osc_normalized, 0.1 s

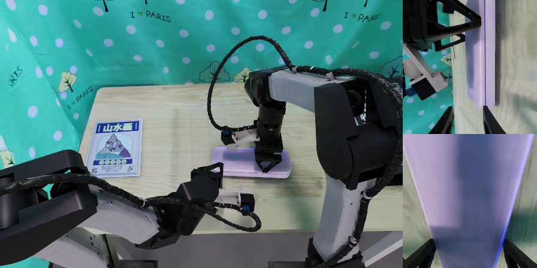R 295 -138 42, -13 -2 -99, 99 -5 -13, 80. L 231 -16 70, 83 -41 -39, -41 3 -91, 37. Camera -132 -2 700, 61 4 -79, 2 -100 -4

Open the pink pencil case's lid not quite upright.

[0.011, 0.001, 0.011, 0.004, 0.082, -0.002, -0.63, 0.000, 0.000, 0.000, 0.000, 0.000, 0.000, 0.22]
